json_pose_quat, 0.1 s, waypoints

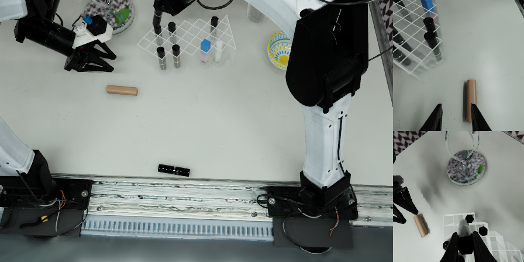R 415 56 170, 28 60 -74, 80 -57 -16, 19. L 306 183 88, -3 -76 -64, -100 0 5, 36. Camera -118 -41 699, 38 1 -92, 4 -100 1
{"right": {"position": [0.415, 0.056, 0.170], "rotation": [0.228, -0.844, -0.401, -0.275], "gripper": 0.019}, "left": {"position": [0.306, 0.183, 0.088], "rotation": [0.313, 0.648, -0.634, 0.282], "gripper": 0.036}}

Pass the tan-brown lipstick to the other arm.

{"right": {"position": [0.427, 0.020, 0.164], "rotation": [0.154, -0.869, -0.407, -0.237], "gripper": 0.006}, "left": {"position": [0.293, 0.188, 0.068], "rotation": [0.259, 0.661, -0.665, 0.231]}}
